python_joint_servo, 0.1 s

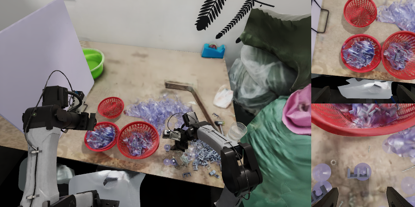R joints 21 105 69 -39 -30 -67, 327 -70 68, 4 55 -84, 100 1 6, 68. L joints 14 76 99 -84 7 11, 273 326 317, 50 0 -87, 1 -100 1, 92. Camera -68 3 879, 64 4 -77, 8 -100 1
right.servo_j([0.359, 1.828, 1.204, -0.673, -0.518, -1.164])
right.gripper.move(0.068)
left.servo_j([0.242, 1.328, 1.729, -1.465, 0.120, 0.190])
left.gripper.move(0.092)

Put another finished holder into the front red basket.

right.servo_j([0.371, 1.854, 1.183, -0.618, -0.543, -1.153])
right.gripper.move(0.069)
